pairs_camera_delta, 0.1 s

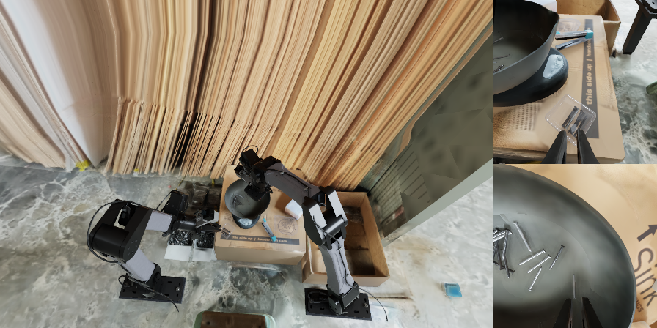R 45 113 1058, -4 39 92, 66 -68 32, 11. L -110 242 1004, 87 27 41, 2 81 -58, 12. Camera 1189, 1 -57 -82

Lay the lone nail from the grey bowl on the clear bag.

R: position x=+1 y=+10 z=+8 rotation rx=-0.4 ry=+0.3 rz=+0.3 grip=+1 | L: position x=+4 y=+3 z=+4 rotation rx=+0.0 ry=+0.1 rz=+0.0 grip=-1
